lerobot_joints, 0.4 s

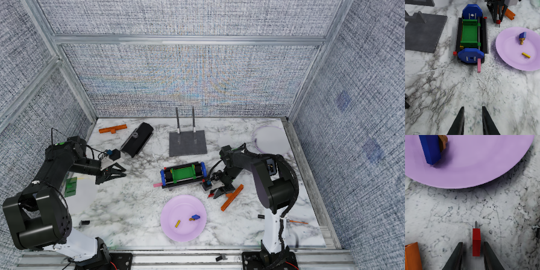R joints 20 114 69 -54 -34 -102, 263 -110 18, -30 49 -82, 87 50 -2, 26. L joints 16 90 71 -73 48 93, 288 258 170, 18 -73 -66, -97 -24 0, 20. Camera -126 -51 887, 65 -1 -76, -1 -100 1
{"right_j1.pos": 20.1, "right_j2.pos": 113.8, "right_j3.pos": 69.5, "right_j4.pos": -53.9, "right_j5.pos": -34.3, "right_j6.pos": -102.4, "right_grip.pos": 28, "left_j1.pos": 16.0, "left_j2.pos": 90.4, "left_j3.pos": 70.8, "left_j4.pos": -73.0, "left_j5.pos": 47.9, "left_j6.pos": 92.8, "left_grip.pos": 21}

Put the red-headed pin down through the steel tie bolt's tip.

{"right_j1.pos": 20.0, "right_j2.pos": 113.9, "right_j3.pos": 68.7, "right_j4.pos": -52.2, "right_j5.pos": -34.7, "right_j6.pos": -102.7, "right_grip.pos": 28, "left_j1.pos": 16.0, "left_j2.pos": 90.4, "left_j3.pos": 70.8, "left_j4.pos": -73.0, "left_j5.pos": 47.9, "left_j6.pos": 92.8, "left_grip.pos": 21}
